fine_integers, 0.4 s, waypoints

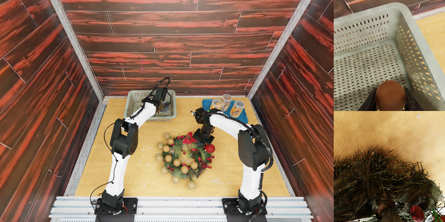R 296 -128 67, -17 14 -97, -60 -80 0, 0. L 554 88 121, 64 -15 -76, -28 -96 -5, 38. Camera -126 55 892, 64 1 -77, 0 -100 -1
29597,-12815,6717,-28902,9716,3237,0,55422,8802,12090,28571,-4397,10749,3755

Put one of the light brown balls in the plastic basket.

29691,-12980,3715,-29083,9714,3210,58,61480,8602,8243,28018,-2103,12831,3190
